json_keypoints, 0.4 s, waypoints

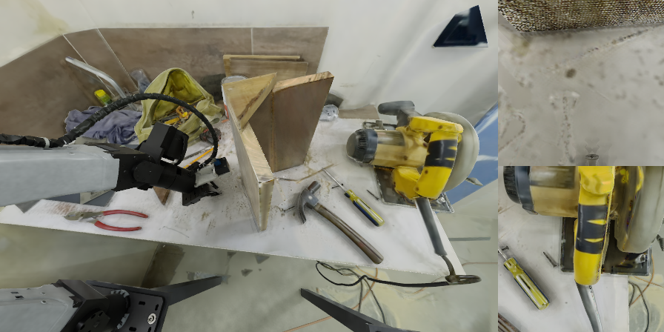R 279 -356 314, 46 1 -89, 0 -100 -1, 93. L 289 157 30, 19 -49 -85, -94 -35 -1, 17. Camera 112 12 457, 53 11 -84, 11 -99 -6
{"right": {"points": [223.8, -357.1, 420.4, 278.8, -299.3, 314.4, 279.2, -412.4, 313.3]}, "left": {"points": [266.3, 215.6, 132.4, 271.6, 150.7, 29.9, 306.1, 163.7, 30.1]}}

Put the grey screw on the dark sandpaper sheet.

{"right": {"points": [223.8, -357.1, 420.5, 278.8, -299.2, 314.6, 279.2, -412.4, 313.4]}, "left": {"points": [263.5, 216.3, 119.7, 266.8, 154.2, 15.3, 301.8, 168.1, 14.9]}}
